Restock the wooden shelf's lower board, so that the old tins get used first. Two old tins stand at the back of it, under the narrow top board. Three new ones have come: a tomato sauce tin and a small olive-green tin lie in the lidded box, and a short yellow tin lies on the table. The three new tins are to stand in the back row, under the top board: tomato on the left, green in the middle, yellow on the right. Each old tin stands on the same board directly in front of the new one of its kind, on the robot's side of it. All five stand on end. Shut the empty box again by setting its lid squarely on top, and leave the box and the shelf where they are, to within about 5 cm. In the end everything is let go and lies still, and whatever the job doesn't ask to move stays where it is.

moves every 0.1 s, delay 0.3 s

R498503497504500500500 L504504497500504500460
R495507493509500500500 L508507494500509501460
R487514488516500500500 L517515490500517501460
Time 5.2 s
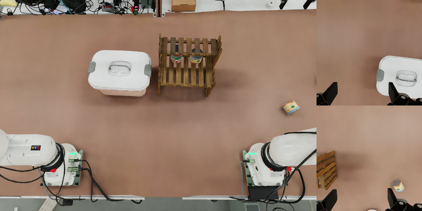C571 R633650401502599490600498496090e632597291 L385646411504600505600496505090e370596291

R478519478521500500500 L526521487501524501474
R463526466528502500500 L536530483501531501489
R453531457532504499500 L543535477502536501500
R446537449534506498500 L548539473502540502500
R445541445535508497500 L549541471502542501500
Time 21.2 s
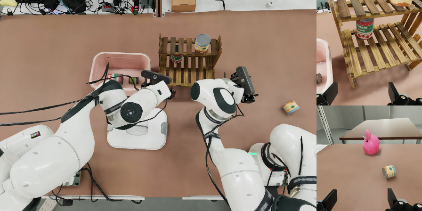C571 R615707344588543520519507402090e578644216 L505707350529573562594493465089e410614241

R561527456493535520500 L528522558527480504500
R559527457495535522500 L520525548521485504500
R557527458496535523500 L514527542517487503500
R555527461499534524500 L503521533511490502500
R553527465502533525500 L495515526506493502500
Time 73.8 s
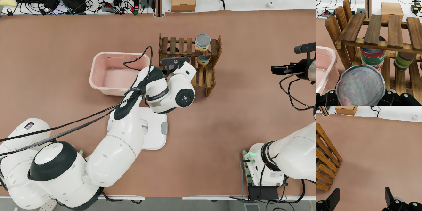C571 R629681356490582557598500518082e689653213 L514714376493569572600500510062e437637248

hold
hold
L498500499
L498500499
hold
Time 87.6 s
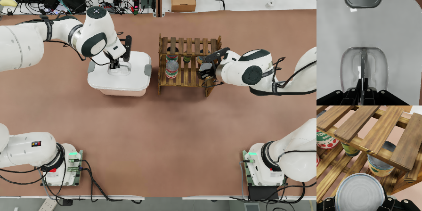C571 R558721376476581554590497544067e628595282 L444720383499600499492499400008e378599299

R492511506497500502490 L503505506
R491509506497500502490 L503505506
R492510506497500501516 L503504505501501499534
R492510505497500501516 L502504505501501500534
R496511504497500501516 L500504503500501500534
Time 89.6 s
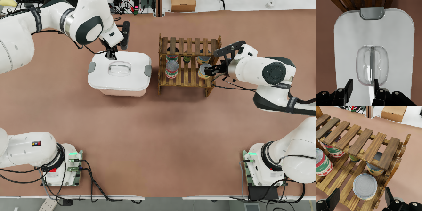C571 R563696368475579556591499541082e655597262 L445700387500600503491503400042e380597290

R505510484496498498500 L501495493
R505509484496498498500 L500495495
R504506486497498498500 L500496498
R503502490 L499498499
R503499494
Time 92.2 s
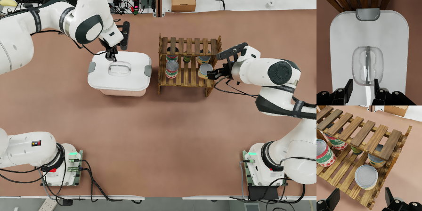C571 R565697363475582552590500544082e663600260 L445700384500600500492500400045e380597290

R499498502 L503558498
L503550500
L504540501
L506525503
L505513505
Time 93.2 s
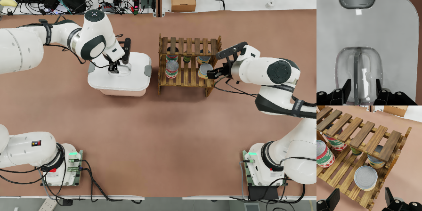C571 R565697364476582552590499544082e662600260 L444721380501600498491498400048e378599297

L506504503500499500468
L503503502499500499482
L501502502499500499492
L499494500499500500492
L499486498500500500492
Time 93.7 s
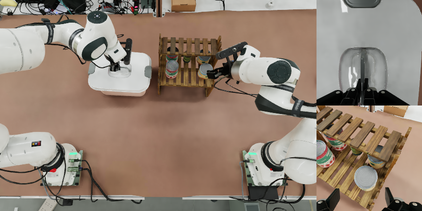C571 R565697364475582552590499544082e662600260 L445722381500600500492500400008e379599298

L499475500
L499465503
L499472504
L498481504
L496495499
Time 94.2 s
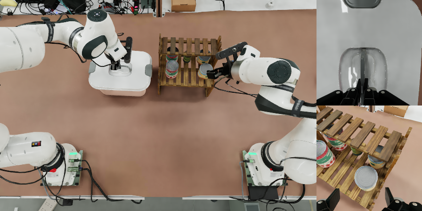C571 R564697364475582552590500544082e662600260 L446720383500600500493501400008e379599299

L494506495
L495506494
L496505495
L497501497
L497497498
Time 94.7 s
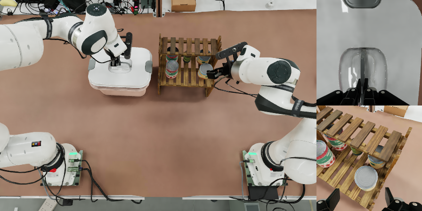C571 R564697364475582552590500544082e662600260 L446718385500600500493500400008e378599299

L497496498
L497495499
L497496498
L497496498
L496496498
L496496498
L497496498
L498497498
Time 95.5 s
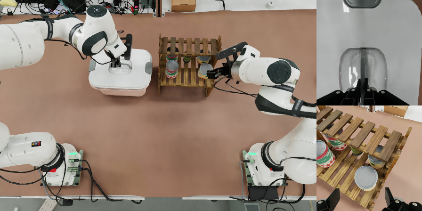C571 R564697364475582552590500544082e662600260 L446719385501600499493499400008e378600300

L499499499
hold
hold
hold
hold
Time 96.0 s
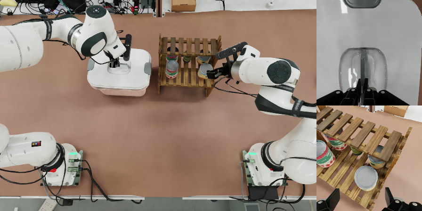C571 R564697364475582552590500544082e662600260 L445718384499600501492501400008e379599298

hold
hold
L502501500
L502501500
L502501500
L502501500
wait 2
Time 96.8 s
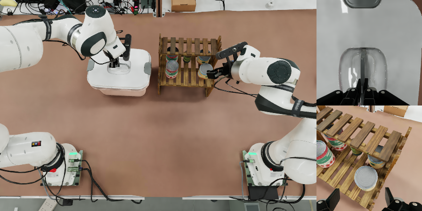C571 R565697364475582552590500544082e662600260 L444718384500600501492501400008e378599298

L502505501
L502509502
L501513500
L499515499
L498512499
L497508501
L497504502
L497503502
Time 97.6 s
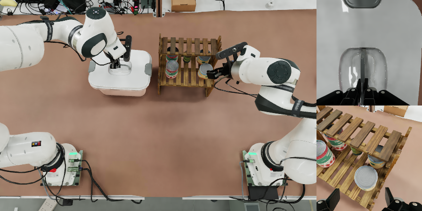C571 R565697364475582552590500544082e662600260 L445721383501600500492500400008e378599299

L497503502
L497503502
L497503502501500502534
L497503502501500502534
L497502501500500501534
L498502499500499501524
L499494498500499501512
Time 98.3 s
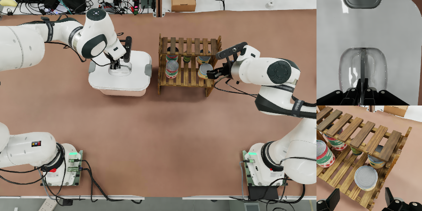C571 R565697364475582552590500544082e662600260 L445722383501600500492500400013e378600300

L499486498
L499469498
L499452498
L500440496
L501434494499499500500
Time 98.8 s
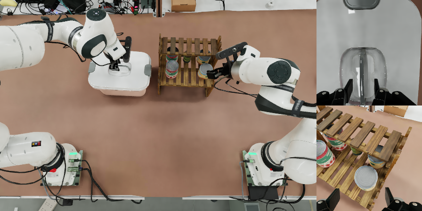C571 R565697364475582552590500544082e662600260 L444722384501600500491500400042e378599299

L502443493
L503455493
L502472492
L503485491497501498500
L503492490496501498500
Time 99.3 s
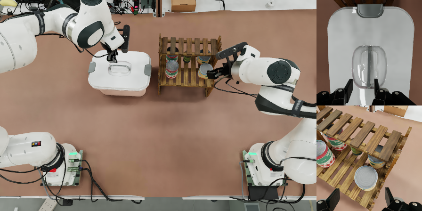C571 R565697364475582552590500544082e662600260 L444705386499600502494502400042e379597293

L502493490496501498500
L503493490496501498500
L503493490496502498500
L502493492497502499500
L501493494
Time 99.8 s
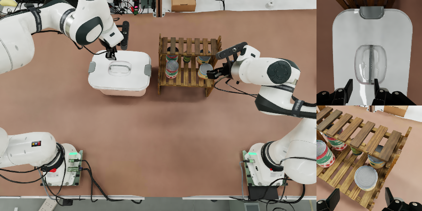C571 R565697364475582552590500544082e662600260 L444701387499600503495503400042e379597291

L500495496
L500497498
hold
hold
L499502500
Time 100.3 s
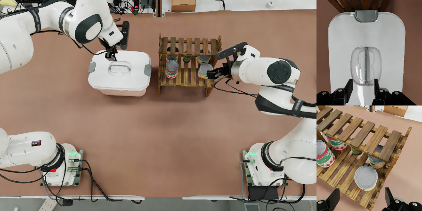C571 R565697364475582552590500544082e662600260 L445699384500600499493499400042e380597290

L499502500
L499502500
L499502500
hold
hold
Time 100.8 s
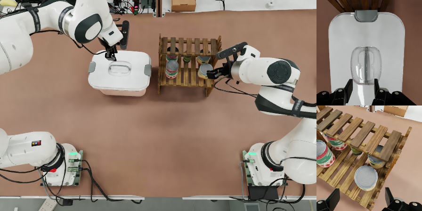C571 R565697364475582552590500544082e662600260 L445699384500600500493500400042e380597289

hold
hold
hold
hold
hold
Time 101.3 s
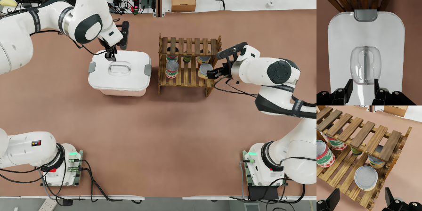C571 R565697364475582552590500544082e662600260 L445699384500600499493499400042e380597289

hold
hold
hold
hold
hold
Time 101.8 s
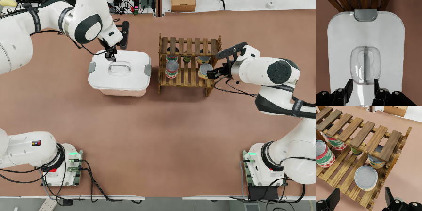C571 R565697364475582552590500544082e662600260 L445699384500600499493499400042e380597289

done
